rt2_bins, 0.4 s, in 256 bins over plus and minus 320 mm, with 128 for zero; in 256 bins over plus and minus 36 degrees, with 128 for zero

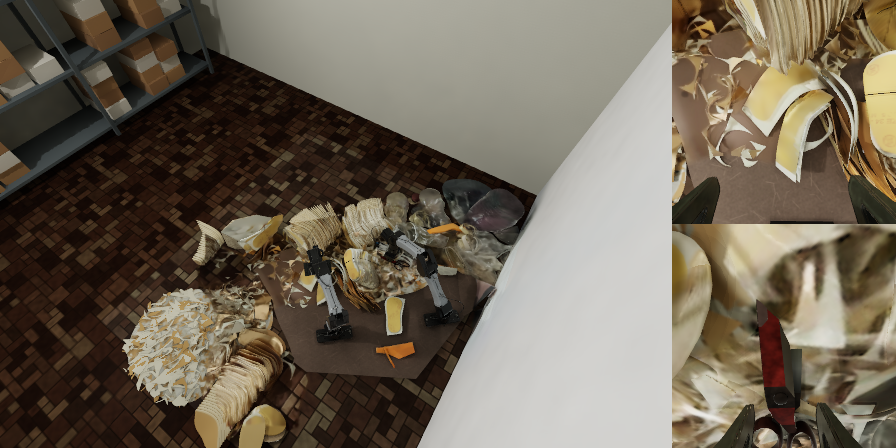R 415 -108 43, 0 1 -100, 78 -63 -1, 44. L 274 360 321, 48 1 -88, 1 -100 -1, 92. Camera -552 382 1973, 55 -8 -83, -15 -99 0

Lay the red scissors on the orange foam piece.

0 128 128 126 128 128 128 132 128 128 128 128 128 128 0
